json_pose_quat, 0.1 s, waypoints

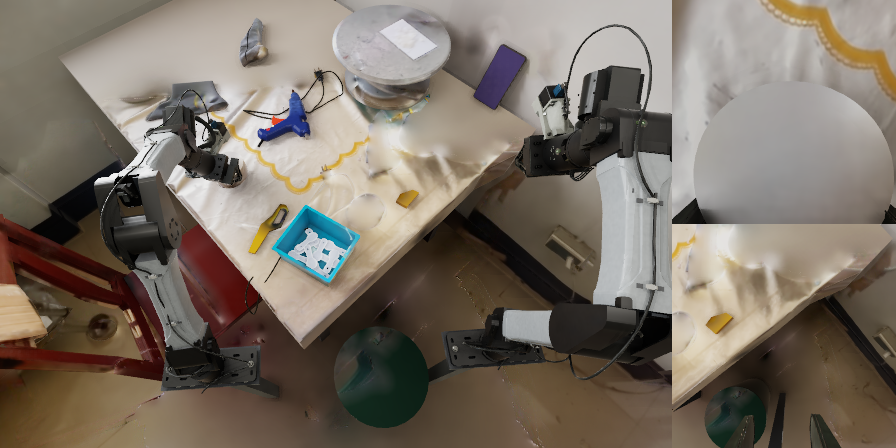R 286 -352 298, 50 4 -86, 2 -100 -3, 35. L 479 303 58, 30 -24 -92, -35 -93 13, 89. Camera -121 28 870, 47 -1 -88, -7 -100 -2
{"right": {"position": [0.286, -0.352, 0.298], "rotation": [0.019, -0.965, -0.004, -0.261], "gripper": 0.035}, "left": {"position": [0.479, 0.303, 0.058], "rotation": [0.097, 0.967, -0.163, 0.172], "gripper": 0.089}}

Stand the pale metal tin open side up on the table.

{"right": {"position": [0.297, -0.323, 0.293], "rotation": [0.067, -0.948, -0.061, -0.307], "gripper": 0.034}, "left": {"position": [0.480, 0.267, 0.066], "rotation": [0.185, 0.960, -0.132, 0.163], "gripper": 0.048}}
